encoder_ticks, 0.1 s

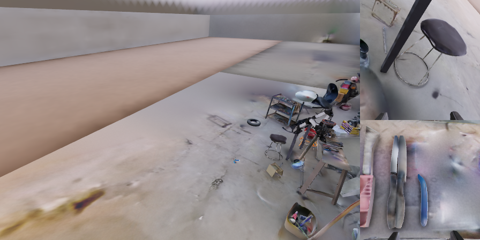R joints -42 129 124 -53 -37 -57, 474 -600 871, 71 17 -68, 37 -92 16, 46. L joints -13 129 25 -2 68 75, 107 124 631, -31 -88 -35, -86 10 50, 54. Camera 933 -3725 2513, -70 52 -49, 59 80 0
1573,3521,3456,1447,1625,1400,46,1898,3518,2330,2026,2826,2901,54

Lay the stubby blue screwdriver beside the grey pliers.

1572,3477,3451,1438,1612,1393,47,1898,3518,2330,2026,2826,2901,54
